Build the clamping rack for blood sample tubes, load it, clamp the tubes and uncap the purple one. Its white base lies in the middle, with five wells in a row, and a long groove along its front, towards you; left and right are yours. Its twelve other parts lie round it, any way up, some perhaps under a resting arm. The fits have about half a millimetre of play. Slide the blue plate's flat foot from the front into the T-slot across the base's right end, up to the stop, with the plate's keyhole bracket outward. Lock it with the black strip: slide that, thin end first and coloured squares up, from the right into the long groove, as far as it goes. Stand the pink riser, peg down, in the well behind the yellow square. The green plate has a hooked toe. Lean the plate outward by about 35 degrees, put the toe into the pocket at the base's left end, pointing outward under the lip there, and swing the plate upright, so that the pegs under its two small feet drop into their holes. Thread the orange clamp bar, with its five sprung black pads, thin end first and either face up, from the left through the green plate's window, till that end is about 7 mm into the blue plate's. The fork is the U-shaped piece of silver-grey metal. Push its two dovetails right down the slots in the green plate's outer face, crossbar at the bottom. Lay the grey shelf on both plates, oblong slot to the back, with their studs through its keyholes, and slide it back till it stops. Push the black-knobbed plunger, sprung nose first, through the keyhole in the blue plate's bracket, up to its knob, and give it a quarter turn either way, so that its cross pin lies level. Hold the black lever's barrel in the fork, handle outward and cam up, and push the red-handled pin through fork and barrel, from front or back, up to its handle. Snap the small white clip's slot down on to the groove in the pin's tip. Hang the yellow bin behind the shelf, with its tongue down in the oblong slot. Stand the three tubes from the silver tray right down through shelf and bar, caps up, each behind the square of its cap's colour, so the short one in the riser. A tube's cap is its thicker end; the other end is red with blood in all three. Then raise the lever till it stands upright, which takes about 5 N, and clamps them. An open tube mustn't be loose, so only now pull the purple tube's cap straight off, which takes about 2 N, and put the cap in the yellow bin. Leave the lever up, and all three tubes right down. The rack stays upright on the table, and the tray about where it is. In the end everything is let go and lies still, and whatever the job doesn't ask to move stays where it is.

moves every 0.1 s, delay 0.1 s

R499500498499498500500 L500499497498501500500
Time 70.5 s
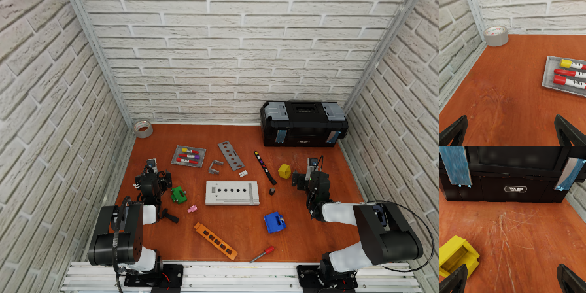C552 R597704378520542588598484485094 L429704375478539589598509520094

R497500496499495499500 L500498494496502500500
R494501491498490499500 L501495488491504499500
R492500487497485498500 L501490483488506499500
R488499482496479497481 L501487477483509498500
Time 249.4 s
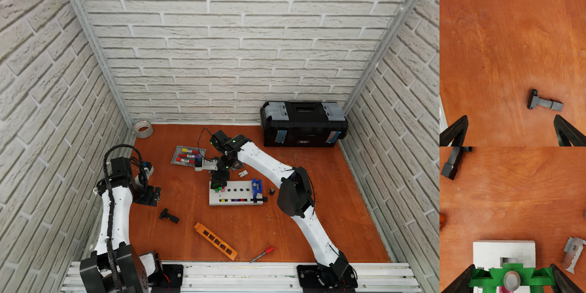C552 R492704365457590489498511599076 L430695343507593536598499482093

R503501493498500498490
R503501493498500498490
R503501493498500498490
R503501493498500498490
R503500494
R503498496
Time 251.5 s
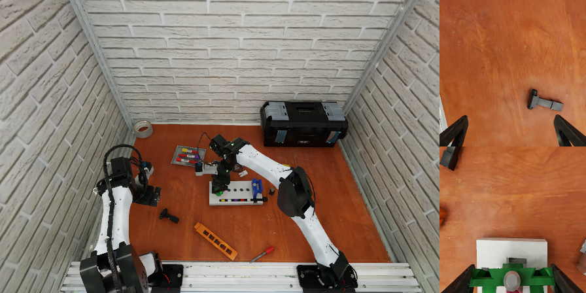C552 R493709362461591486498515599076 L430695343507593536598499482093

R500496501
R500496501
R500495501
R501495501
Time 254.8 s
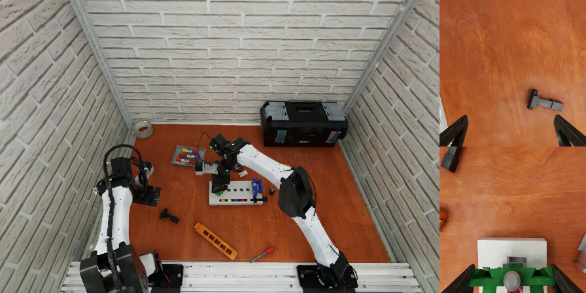C552 R493708362460591487499514599076 L430695343507593536598499482093

R498500503
R498500503
R498500503
R498500502
R498500502
R498500502
R498500502
R498500502
R498500502
R498500502
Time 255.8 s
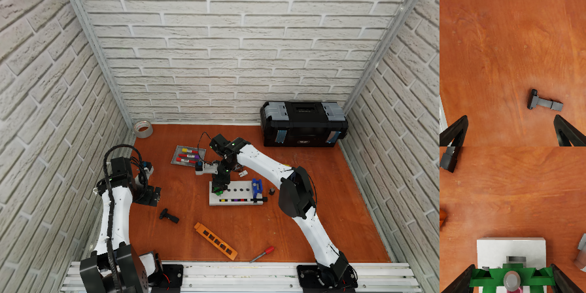C552 R493708362460591487500514599076 L430695343507593536598499482093

R498500501
R498500501
R498500501
R498500502
R498500501
R498500501
R498500501
R498500501
R498500501
R498500501
R499500501
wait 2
R499502501
R498504500
R498505501500499501490
R499506501
R499507502501499500490
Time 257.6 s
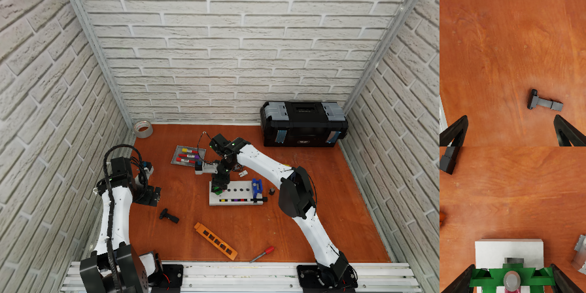C552 R492707363459591489500512599076 L430695343507593536598499482093

R500507503
R500508501504499499490
R501509499507499499490
R501509497508499499490
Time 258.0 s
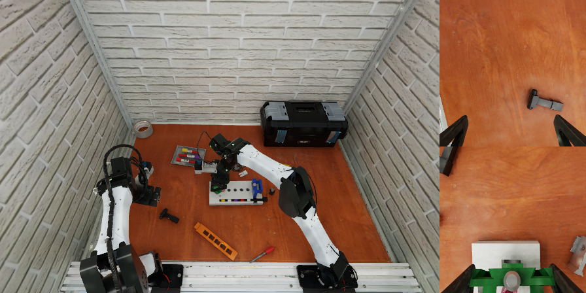C552 R492708364459591491500510600076 L430695343507593536598499482093

R500508496508499499490
R498509498507500500490
R498509498506500500490
R497510498504500500490
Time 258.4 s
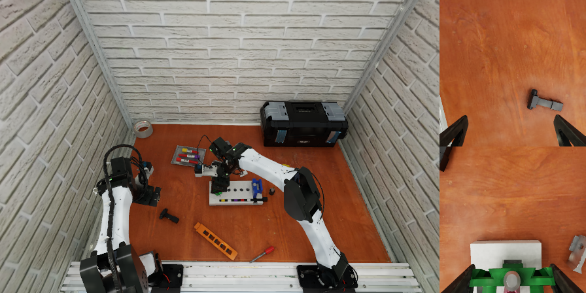C552 R492708363459591498499502600076 L430695343507593536598499482093

R496511499
R496513499
R497514498
R498515498
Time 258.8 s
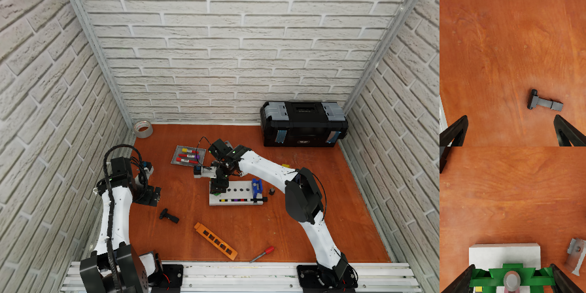C552 R491708362458591501499498600076 L430695343507593536598499482093

R498517497
R499517497
R499517497
R499517497
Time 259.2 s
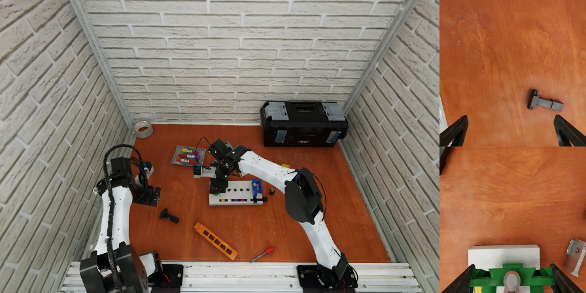C552 R490708363457590502499498600076 L430695343507593536598499482093

R499517497
R500517497
R500517497
R500516497
R500516497
R501515497497499498490
R502512498495499498490
R503511498494499498490
R504509498492499498490
R504507499491499498490
R505505499490499499490
R506505498490499499490
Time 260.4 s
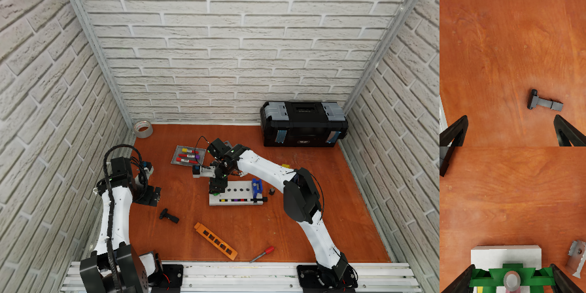C552 R490707362458591499499501600076 L430695343507593536598499482093

R508506498490499498490
R507506498490499498490
R506506497489499498490
R506508496491498498490
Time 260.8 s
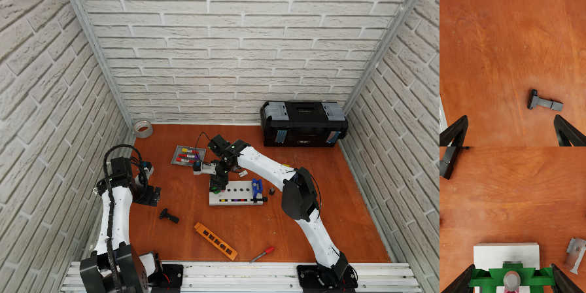C552 R491705363458591495500506600076 L430695343507593536598499482093

R506510496492498499490
R505511495493498499490
R504511496494498499490
R503511497495498499490
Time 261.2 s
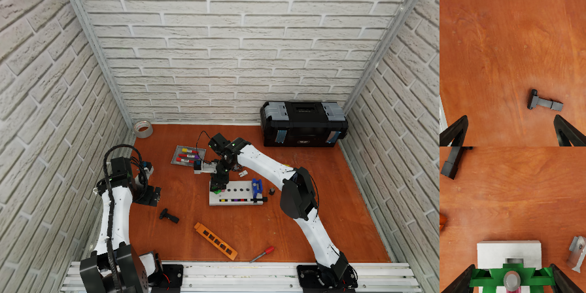C552 R491705363459591492500509600076 L430695343507593536598499482093

R502511498496499499490
R502511499496499500490
R502511500496499500490
R502511500496499500490
R502511499496499500490
R502511499496499500490
R502511499496499500490
R502511499496499500490
R502511499496499500490
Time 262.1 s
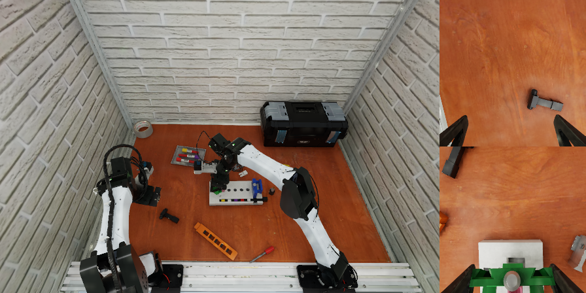C552 R492705362459591491500510600076 L430695343507593536598499482093

R502511499496499499490
R502510499497499499490
R501505499
hold
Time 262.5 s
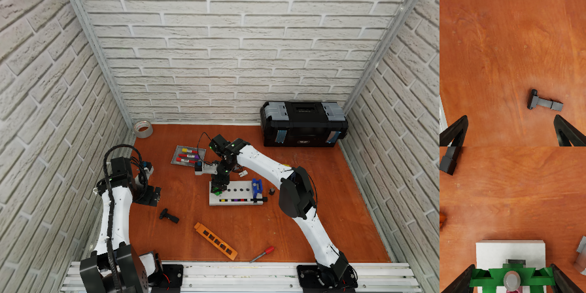C552 R492708363459591488500513599076 L430695343507593536598499482093

R500498499
R500498499
R500498499
R500498499
R500498499
R500498499
R500498499
R501498501
R502498501
R502498501
R501498501
R501498501
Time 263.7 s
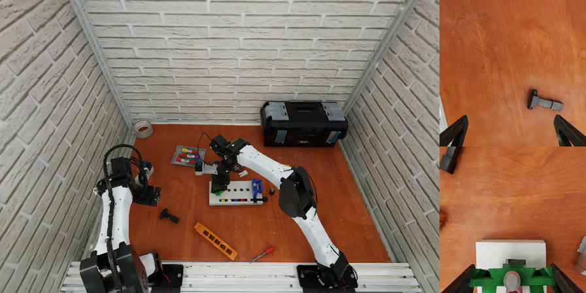C552 R492708363459590488499513599076 L430695343507593536598499482093

R500498500
R500498500
R500498500
R500498500
R500498500
R500498500
R500498500
R500498500
R500498501
hold
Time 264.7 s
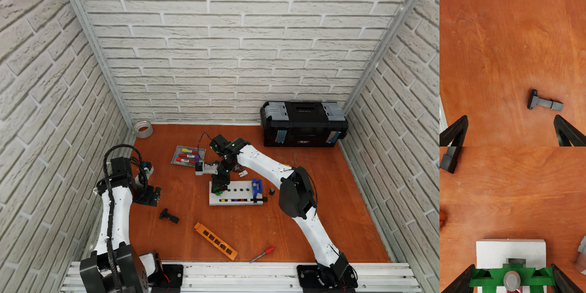C552 R493708363459590487499513599076 L430695343507593536598499482093

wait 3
R500502500
R499504500
R499505501
R499506502
R499505504501500500490
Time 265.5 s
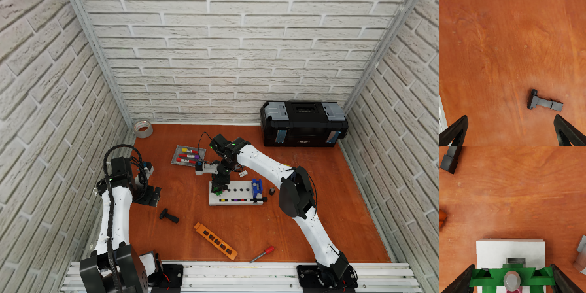C552 R493708363459591487499514599076 L430695343507593536598499482093

R499503505
R498501505504500500490
R499502504506500500490
R499502502508500500490
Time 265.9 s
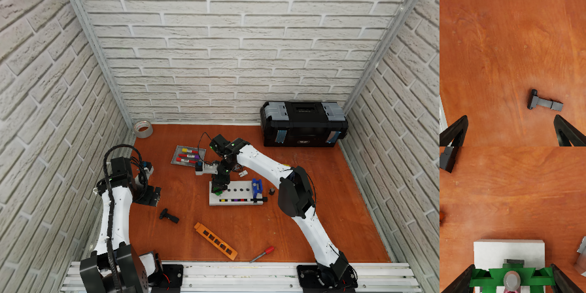C552 R492709363459590487499513599076 L430695343507593536598499482093

R501502501511501500490
R501501501512501499490
R500502501511501498490
R500502500510501497490
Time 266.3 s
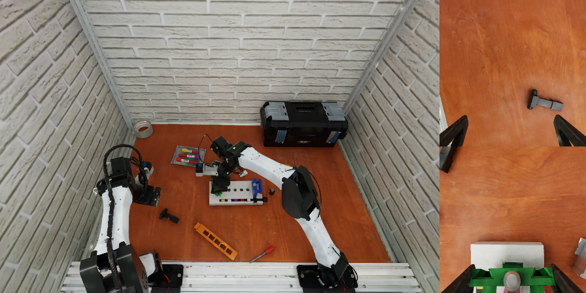C552 R492710363457590492498508600076 L430695343507593536598499482093

R499502500509502498490
R499503500508502498490
R498503500506502499490
R498502501505501499490
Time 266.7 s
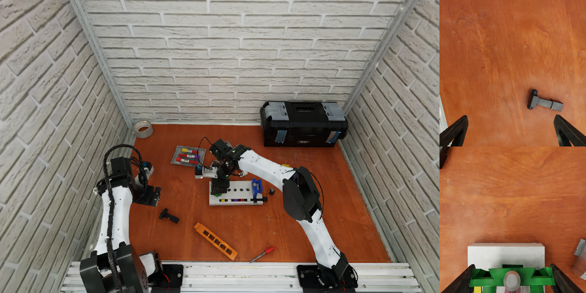C552 R492711362458591496498503600076 L430695343507593536598499482093

R497502501504501499490
R496503500504501499490
R496504500504501499490
R496504500504501500490
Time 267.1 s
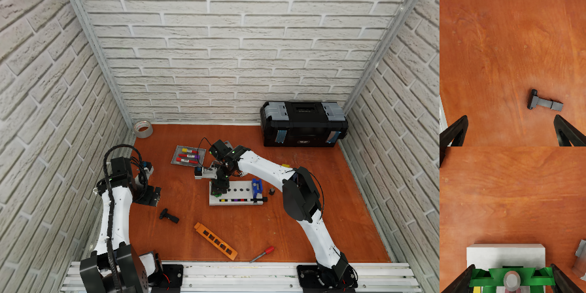C552 R491711362458591497498502600076 L430695343507593536598499482093

R497503500503502499490
R498503501503502499490
R498503501503502499490
R498503501503502499490
R498503501503502499490
R498503500503502499490
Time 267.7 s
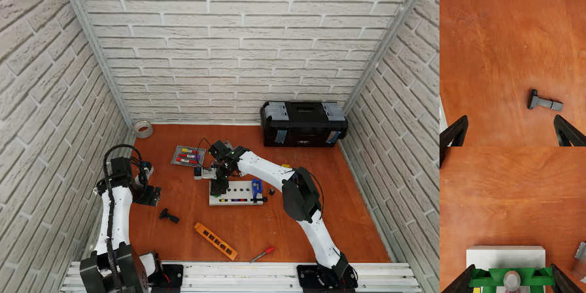C552 R491711362458591497498502600076 L430695343507593536598499482093

R499503500503501499490
R499503501
R499503501
R499503500
R499502500502501502490
R498502500502501504490
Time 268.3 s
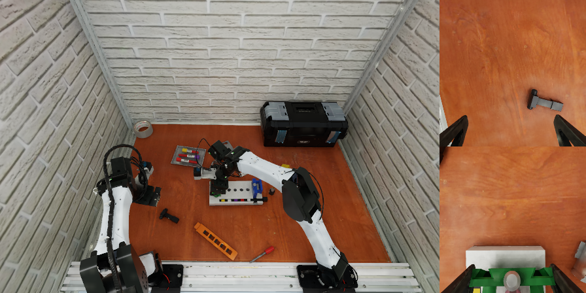C552 R491712362458591498498501600076 L430695343507593536598499482093

R497500499502501509490
R497499498501501512490
R497498499500500515490
R497498499499500515490
